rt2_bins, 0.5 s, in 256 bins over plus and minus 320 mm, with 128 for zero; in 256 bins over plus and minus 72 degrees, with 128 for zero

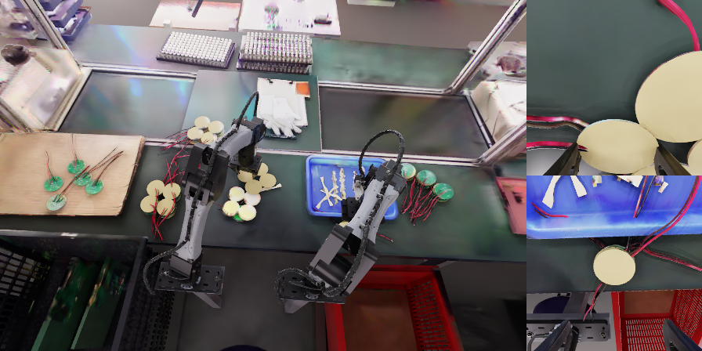R 186 -314 134, -1 0 -100, 0 -100 0, 76. L 389 54 19, -8 3 -100, -21 -98 -2, 61. Camera -160 -32 964, 50 2 -87, 7 -100 2

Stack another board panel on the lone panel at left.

0 128 128 128 128 128 128 46 126 134 145 127 128 121 134
